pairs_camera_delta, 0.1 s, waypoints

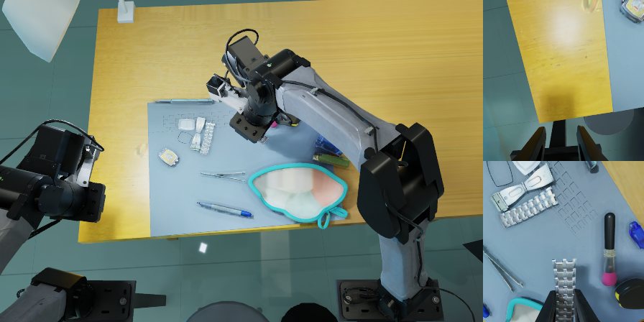R 18 -70 838, -16 26 95, 57 -76 31, 19. L -286 79 746, 1 16 99, 99 11 -3, 33. Camera 839, 1 -33 -94

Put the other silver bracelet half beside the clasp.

R: position x=-7 y=-12 z=-18 rotation rx=+1.4 ry=+3.6 rz=+11.1 grip=-5 | L: position x=+1 y=+0 z=+0 rotation rx=-0.1 ry=+0.1 rz=-0.1 grip=+1
